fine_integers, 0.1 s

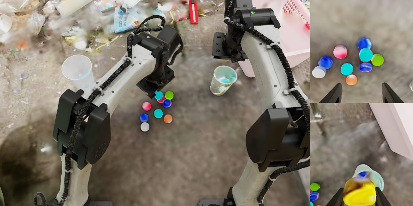R 445 -221 190, 36 -10 -93, -16 -99 4, 40. L 371 -6 107, 10 -6 -99, 69 -71 11, 53. Camera -6 6 817, 41 -1 -91, -1 -100 0
44545,-22147,18995,30073,-2258,5681,4007,37085,-633,10745,28223,11440,1104,5282

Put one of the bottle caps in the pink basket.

49424,-28095,22952,29470,-2261,7848,2916,38511,-1338,7250,27570,12294,1261,5380
